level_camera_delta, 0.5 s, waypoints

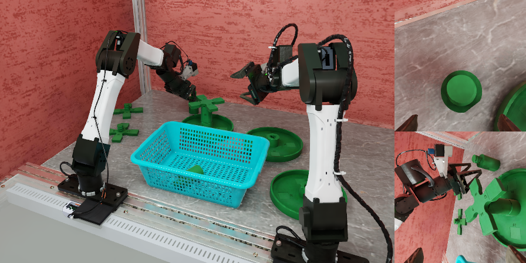R 136 404 1036, -66 33 68, 45 89 1, 77. L -46 535 1250, 44 77 46, 70 2 -71, 75. Camera 618, 0 49 87, 100 1 0

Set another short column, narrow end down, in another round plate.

R500499501501500500501 L502499500499501499501
